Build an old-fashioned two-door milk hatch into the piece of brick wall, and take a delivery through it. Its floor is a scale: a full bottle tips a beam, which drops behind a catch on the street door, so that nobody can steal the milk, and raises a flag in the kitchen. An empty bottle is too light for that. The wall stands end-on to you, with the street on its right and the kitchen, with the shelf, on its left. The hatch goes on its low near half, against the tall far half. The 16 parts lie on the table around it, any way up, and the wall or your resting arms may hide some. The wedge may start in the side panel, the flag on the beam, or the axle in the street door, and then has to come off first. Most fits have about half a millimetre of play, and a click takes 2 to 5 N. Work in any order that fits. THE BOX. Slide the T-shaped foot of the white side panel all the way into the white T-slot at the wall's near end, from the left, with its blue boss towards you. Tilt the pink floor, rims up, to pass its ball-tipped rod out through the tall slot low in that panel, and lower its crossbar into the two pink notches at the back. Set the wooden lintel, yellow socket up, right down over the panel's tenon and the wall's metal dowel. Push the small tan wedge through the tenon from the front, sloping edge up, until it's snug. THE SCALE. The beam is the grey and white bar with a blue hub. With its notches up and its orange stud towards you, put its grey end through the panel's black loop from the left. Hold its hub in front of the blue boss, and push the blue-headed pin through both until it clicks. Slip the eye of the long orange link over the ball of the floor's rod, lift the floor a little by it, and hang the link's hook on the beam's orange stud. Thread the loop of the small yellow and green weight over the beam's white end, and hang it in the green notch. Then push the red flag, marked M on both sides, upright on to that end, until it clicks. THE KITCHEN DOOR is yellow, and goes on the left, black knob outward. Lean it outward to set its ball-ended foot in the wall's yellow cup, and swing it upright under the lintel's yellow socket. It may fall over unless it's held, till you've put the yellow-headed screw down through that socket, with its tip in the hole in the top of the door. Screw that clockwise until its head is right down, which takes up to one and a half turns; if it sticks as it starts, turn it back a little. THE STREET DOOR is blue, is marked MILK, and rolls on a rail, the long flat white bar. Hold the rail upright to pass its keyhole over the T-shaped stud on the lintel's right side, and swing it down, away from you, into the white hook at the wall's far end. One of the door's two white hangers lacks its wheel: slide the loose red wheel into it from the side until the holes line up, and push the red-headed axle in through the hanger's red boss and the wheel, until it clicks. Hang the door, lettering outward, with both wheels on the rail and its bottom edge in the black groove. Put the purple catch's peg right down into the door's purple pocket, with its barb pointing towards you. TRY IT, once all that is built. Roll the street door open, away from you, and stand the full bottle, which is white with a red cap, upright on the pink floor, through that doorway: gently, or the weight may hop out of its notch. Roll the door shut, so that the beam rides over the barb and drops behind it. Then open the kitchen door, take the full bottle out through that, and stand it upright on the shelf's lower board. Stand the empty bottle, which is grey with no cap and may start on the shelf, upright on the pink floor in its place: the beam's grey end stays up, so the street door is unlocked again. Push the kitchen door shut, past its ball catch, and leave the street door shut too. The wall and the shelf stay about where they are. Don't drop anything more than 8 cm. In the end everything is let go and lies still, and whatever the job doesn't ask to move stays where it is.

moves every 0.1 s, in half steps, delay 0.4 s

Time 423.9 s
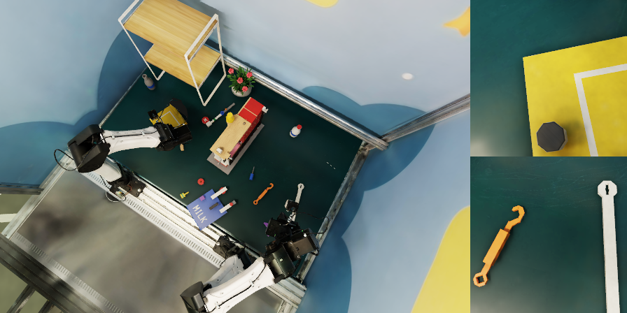C578 R544712238517582555595501470000 L411742334458570558587513547035

L510492496477548524500
L512490497479548523500
L512492497479548523500
L512492497479550523500
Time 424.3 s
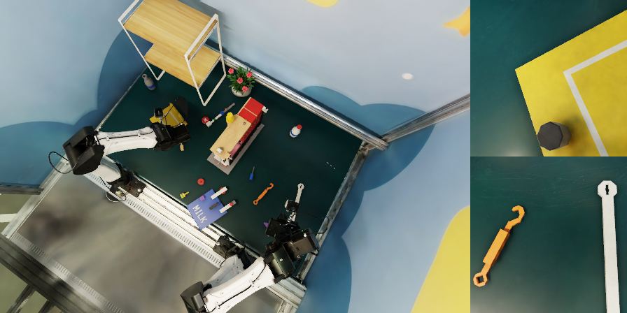C578 R544712238517582555595501470000 L411740334461571558592533522035

L512492497479550523500
L512492497478548521500
L513490499478548521500
L512492500478548521500
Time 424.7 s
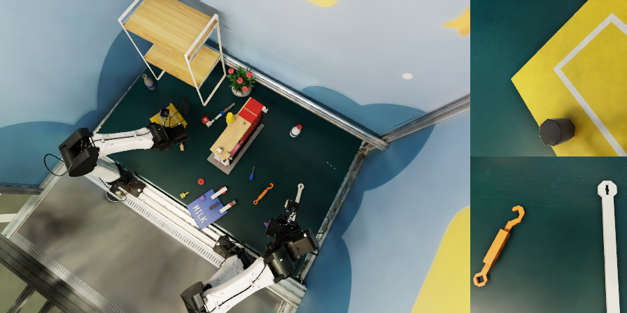C578 R544712238517582555595501470000 L412738333464573558588547497035

L513492499478548521500
L511492498478548521500
L509492499478548521500
L509490499478548521500
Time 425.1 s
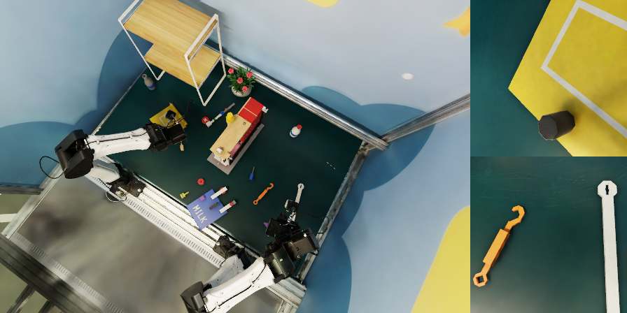C578 R544712238517582555595501470000 L412737333467575558577556471035

L509490499479546523500
L509490499479546523500
L509488499478546521500
L511484502480546520500
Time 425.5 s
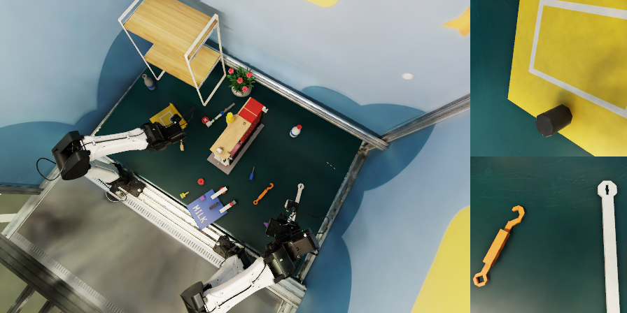C578 R544712238517582555595501470000 L413736332470577556560561448035

L514480503480546517500
L517478504480548517500
L517478504480548517500
L517480504479546518500
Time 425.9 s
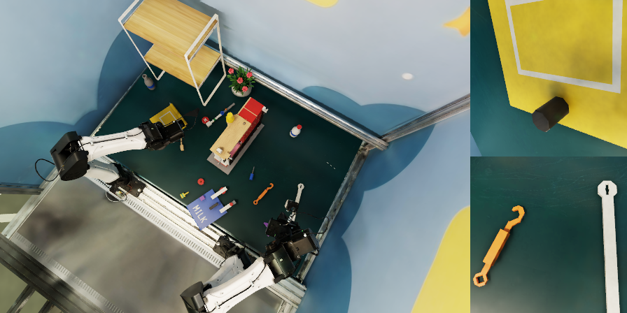C578 R544712238517582555595501470000 L412737331470579553536561430035

L517480504479546518500
L518480503479546518500
L515484502479546518500
L514484500479546518500
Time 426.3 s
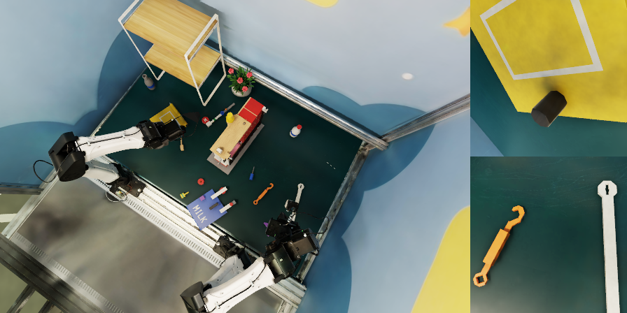C578 R544712238517582555595501470000 L412735331471581551511555417035

L513486501477546519500
L513486501477546519500
L513486501477546519500
L514490500478546521500
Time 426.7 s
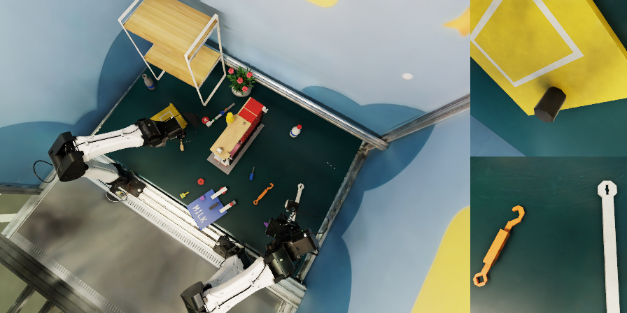C578 R544712238517582555595501470000 L413734331471583548485546412035

L513490499476546522500
L512492500475546523500
L512494500475548523500
L512494500476546522500
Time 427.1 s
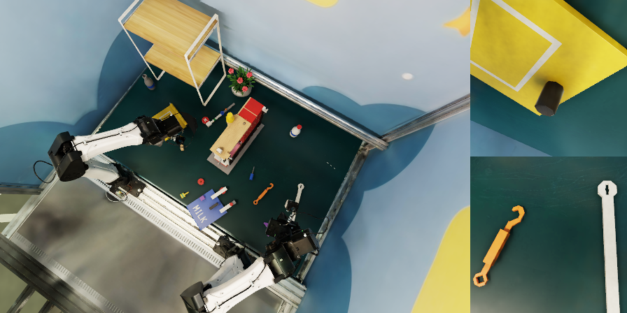C578 R544712238517582555595501470000 L413732331471584545461533414035

L512494500478542521500
L516494499479540518500
L519494500480538517500
L516496499485526510500
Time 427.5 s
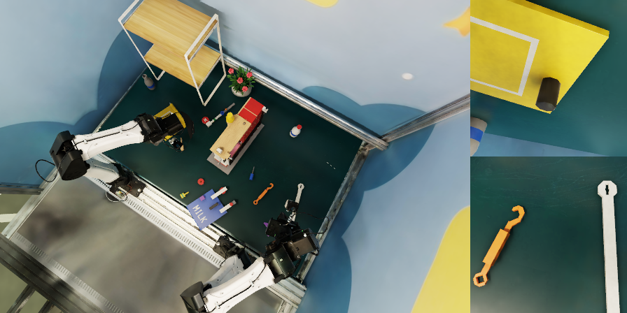C578 R544712238517582555595501470000 L414730331469585543439517423035

L513498499489516505500
L511500498493508500500
L512502497494504499500
L513502499495502496500
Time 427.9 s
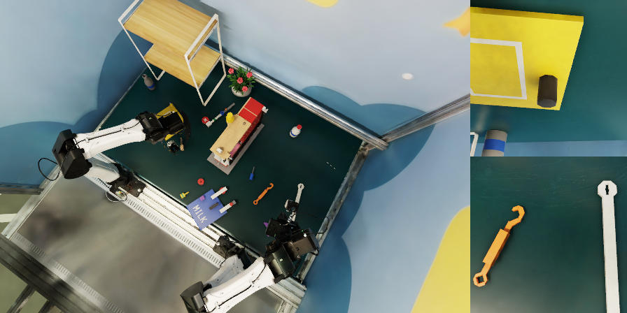C578 R544712238517582555595501470000 L415729331468585542426504433035

L513502499497502495500
L512500500
L510500501
L507500503
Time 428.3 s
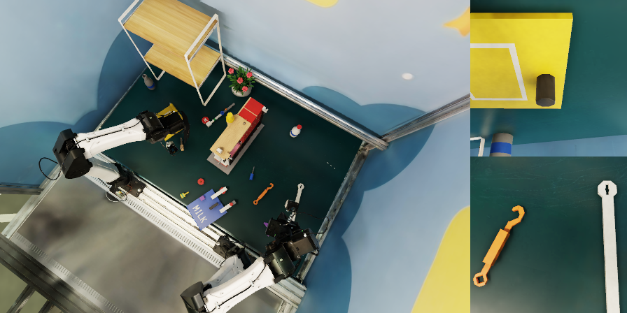C578 R544712238517582555595501470000 L415729331467585541422499438035

L505500504
L504500502
hold
hold
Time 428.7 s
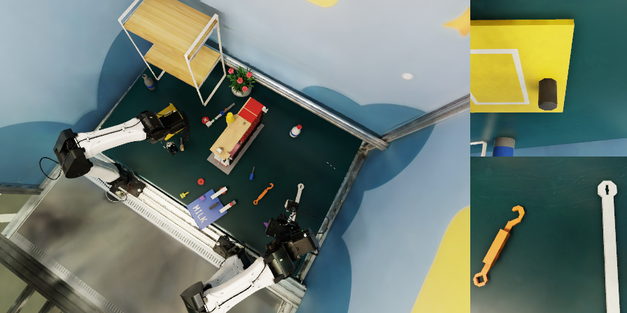C578 R544712238517582555595501470000 L416729330468586540421499438035

hold
hold
hold
L501522521503502498500
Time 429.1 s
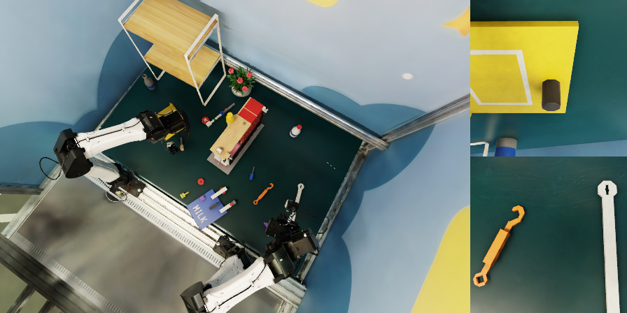C578 R544712238517582555595501470000 L416729330469586540421500439035

L502544541507504493500
L499548539506504494500
L486556535
L483552530
L478554526
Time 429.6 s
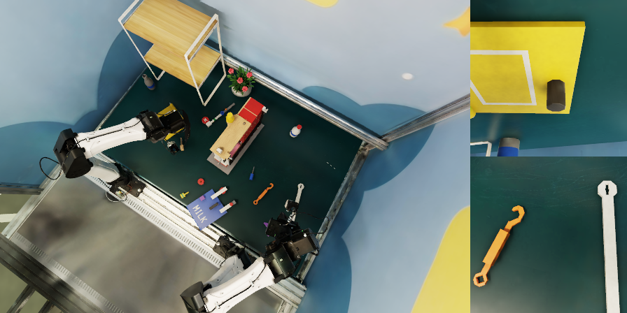C578 R544712238517582555595501470000 L417730332471586541421502439035

L483542518
L486534511499502503500
L485530507498500504500
L479532504496498505500
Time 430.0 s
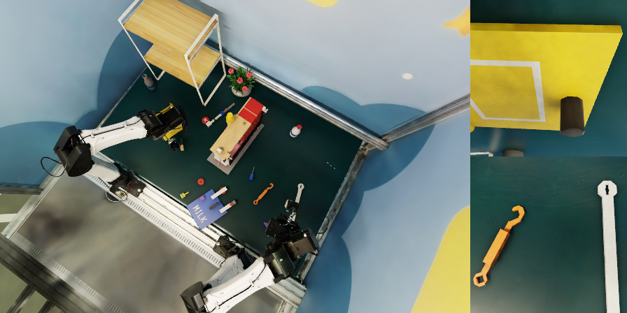C578 R544712238517582555595501470000 L415737337472586542421504439035

L476532499496498505500
L481524496
L480524494496498505500
L475530494494498506500
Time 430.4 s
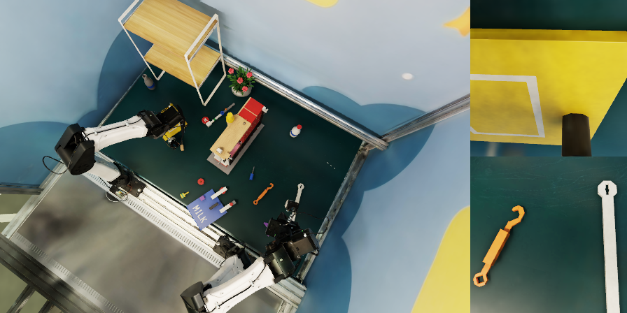C578 R544712238517582555595501470000 L414742340472586542420504440035

L472534494494498506500
L470540493494496506500
L471540492493496507500
L472538489492496505500
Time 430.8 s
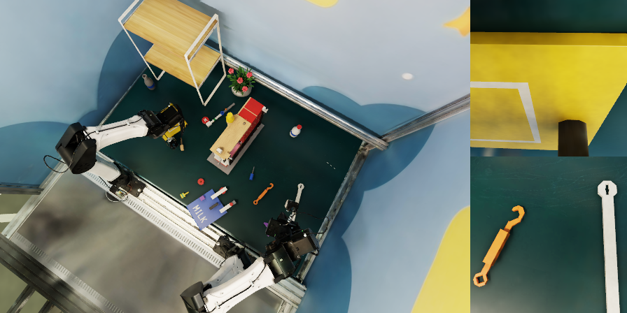C578 R544712238517582555595501470000 L413743340472586542420503440035

L473538487492496505500
L474540486490496506500
L473540484489496505500
L475538483489496505500
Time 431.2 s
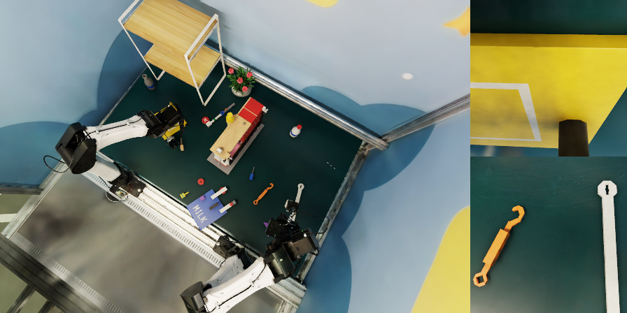C578 R544712238517582555595501470000 L412743341471585544420504440035

L475538483489496505500
L475540483489494505500
L475538483489494505500
L475538483489496505484
L475538483489496505484
L479538485490496504490
L484538486491496501500
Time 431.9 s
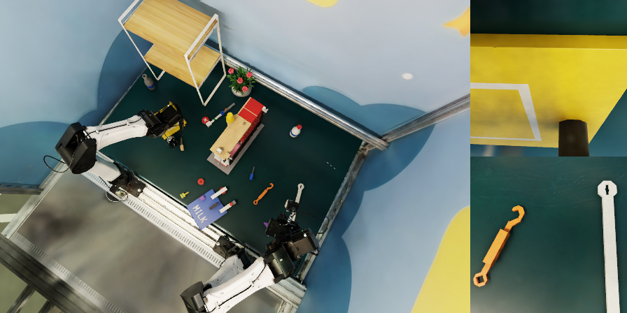C578 R544712238517582555595501470000 L412743342471585544420504440035

L484538486490496499500
L484538486490496499500
L484538486490496499480
L486538485490496499480
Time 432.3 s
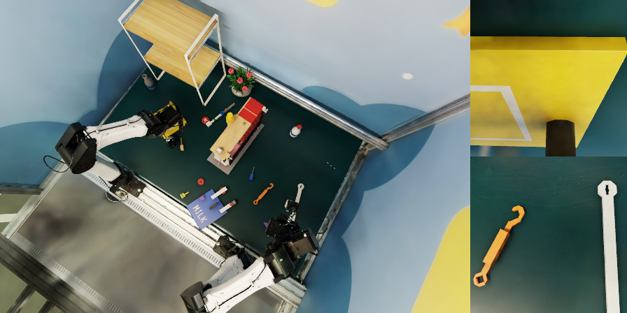C578 R544712238517582555595501470000 L411743341469584544420502440020

L491538486492496498492
L493528481490496499500
L493526481490498499500
L493526481490498499500
L493526481490498499500
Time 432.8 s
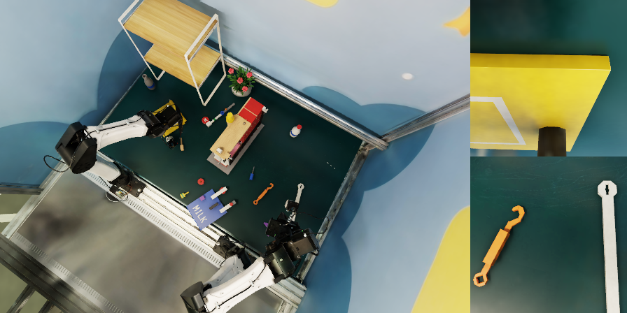C578 R544712238517582555595501470000 L410743342468584544420502440000

L493526481490498499500
L493526481490498499500
L493526481490498499500
L493526481490498499500
L493526481490498499500
L493526481490498499500
L493526481490498499500
L493526481490498499519
L493526481490498499519
L490526480488498500515
L481528474486498504500
L481528474485498507500
L480528472485498507500
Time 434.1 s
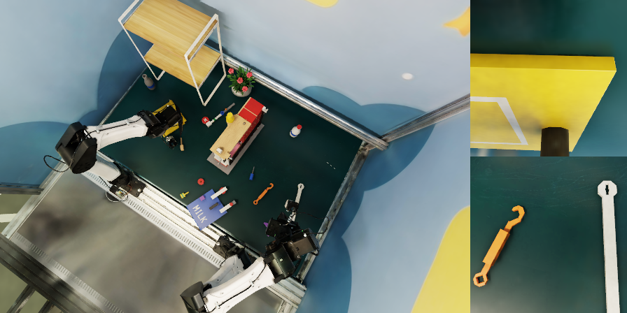C578 R544712238517582555595501470000 L411743342470584545420504440011

L480528472485498507520
L480528472485498507520
L476528470484498508511
L479514478490498506500
L490496492
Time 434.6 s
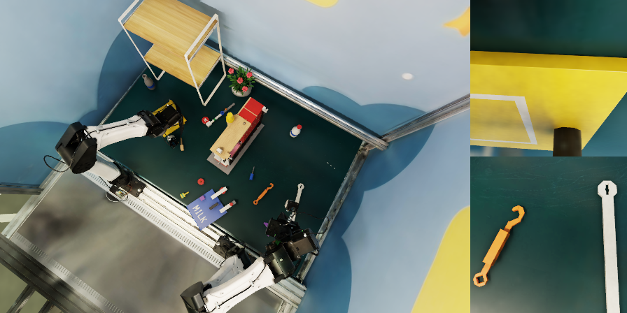C578 R544712238517582555595501470000 L412743343472584546421506440022

L497490499
L499490503
L499490503
L500490504
